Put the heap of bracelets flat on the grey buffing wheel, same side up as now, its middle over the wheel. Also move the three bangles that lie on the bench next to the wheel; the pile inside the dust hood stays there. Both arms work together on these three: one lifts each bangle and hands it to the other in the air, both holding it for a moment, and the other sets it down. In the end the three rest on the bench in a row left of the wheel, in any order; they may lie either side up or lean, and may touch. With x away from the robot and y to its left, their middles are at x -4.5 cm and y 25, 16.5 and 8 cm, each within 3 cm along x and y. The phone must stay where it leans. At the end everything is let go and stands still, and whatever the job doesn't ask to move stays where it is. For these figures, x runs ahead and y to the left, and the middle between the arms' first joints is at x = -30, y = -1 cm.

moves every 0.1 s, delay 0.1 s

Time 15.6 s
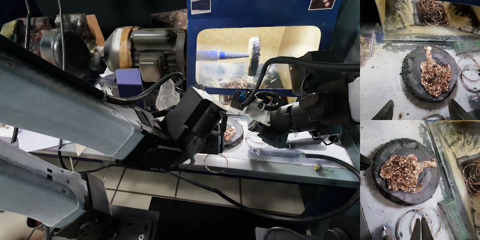C545 R536598332464576554546464581000 L509597329536565567593475474063

R468485508501514501500 L481494483483494480495
R478485512502514501500 L487498484486497484495
R479486516502515501500 L490497485486497484495
R478487517503514502500 L490497485487498485495
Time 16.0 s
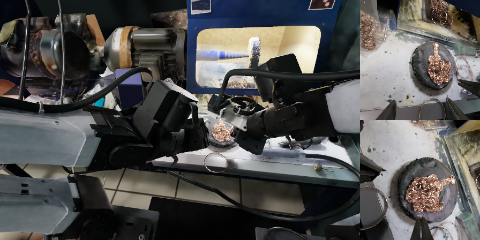C545 R526598329468579552551468580000 L503594326543566562589456484056

R476488516503512502500 L490496486488498486495
R480489514503512502500 L491495487488498485495
R484487514503511501500 L491496487488498486495
R486486514503510501500 L492496487488499487495
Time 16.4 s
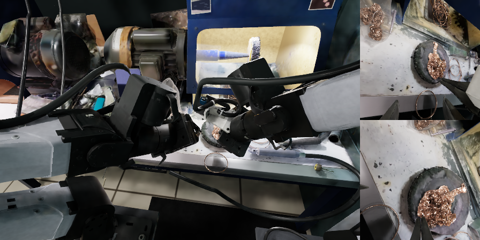C545 R519600329471581550555471578000 L499590324549565558582443495049

R489485514504508501500 L496499488491501490495
R493485513504506501500 L502502493493502493495
R497484512505505501500 L505506496495502495495
R497483512505504501500 L506508499496502496495
